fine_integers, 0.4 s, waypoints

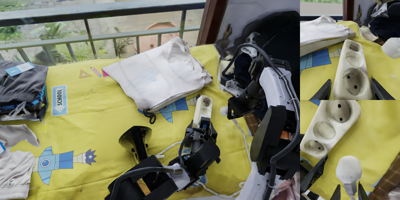R 350 -346 81, -2 21 -98, 34 -92 -21, 25. L 353 -243 30, 90 -36 -24, -36 -93 5, 61. Camera 3 -1 854, 50 -7 -86, -15 -99 0
35024,-34559,8070,-28822,-5126,-327,2464,35295,-24267,2980,22553,-3741,17486,6143

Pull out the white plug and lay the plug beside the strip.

33810,-36839,5194,-28777,-5782,-161,0,35276,-23585,2880,22783,-3599,17468,2057
